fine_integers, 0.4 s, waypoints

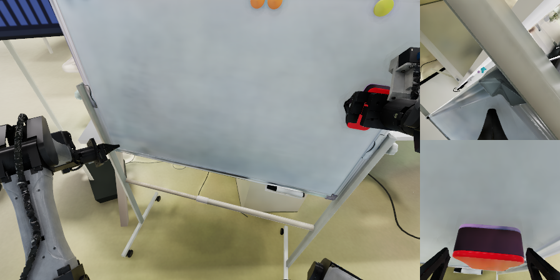R 307 -382 425, 88 -21 -43, -24 -97 -1, 92. L 539 341 92, 67 -68 -28, 67 40 62, 0. Camera -65 0 676, 74 -5 -68, -4 -100 2
30691,-38238,42450,25380,-3145,16088,9158,53858,34078,9233,12644,13596,-596,0

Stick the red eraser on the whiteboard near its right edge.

28966,-37729,42293,25377,-3161,16081,9320,52421,34570,9263,12645,13597,-594,0
